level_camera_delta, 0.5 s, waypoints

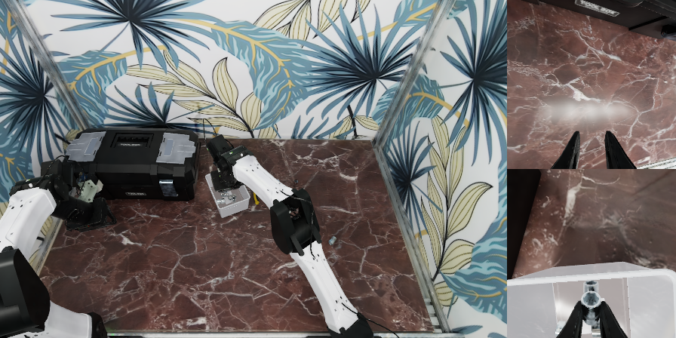R -83 838 594, -16 93 32, 95 5 31, 17. L -395 751 404, 27 93 24, 95 -30 11, 27. Camera 880, 1 78 62, 100 -1 0

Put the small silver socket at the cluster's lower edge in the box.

R500499501499500500510 L500500500500500500499
